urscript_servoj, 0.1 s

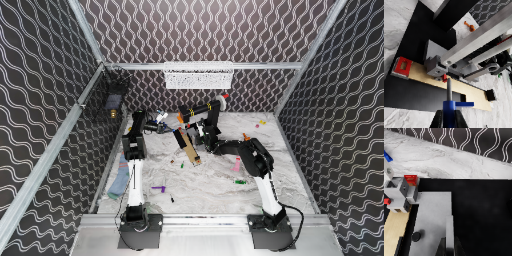R joints 35 130 80 20 8 4, 506 20 57, 78 38 -50, 44 -90 1, 7. L joints 7 158 142 -82 68 52, 516 207 85, 6 -92 -38, -67 -32 66, 13. Camera -125 62 900, 63 0 -78, 0 -100 0
servoj([0.6067, 2.2753, 1.3987, 0.3432, 0.1356, 0.0688]) # right
rq_move(236) # right
servoj([0.1143, 2.7522, 2.4866, -1.4260, 1.1818, 0.9028]) # left
rq_move(219) # left

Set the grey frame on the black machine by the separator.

servoj([0.6193, 2.2786, 1.4233, 0.3197, 0.1630, 0.0826]) # right
rq_move(255) # right
rq_move(255) # left
